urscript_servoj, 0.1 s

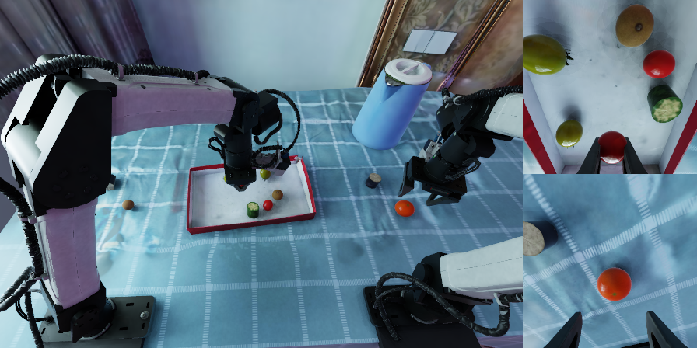R joints -16 82 52 -61 0 9, 213 -370 74, -1 1 -100, -42 -91 -1, 59. L joints -45 117 90 -64 0 40, 272 40 59, -1 1 -100, -100 -10 1, 19. Camera -73 9 551, 61 -3 -80, -4 -100 1
servoj([-0.2808, 1.4282, 0.9087, -1.0654, -0.0082, 0.1500]) # right
rq_move(95) # right
servoj([-0.7802, 2.0474, 1.5723, -1.1091, -0.0007, 0.6925]) # left
rq_move(202) # left

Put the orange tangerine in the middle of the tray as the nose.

rq_move(93) # right
servoj([-0.8151, 1.9383, 1.4834, -1.1214, -0.0044, 0.6053]) # left
rq_move(208) # left
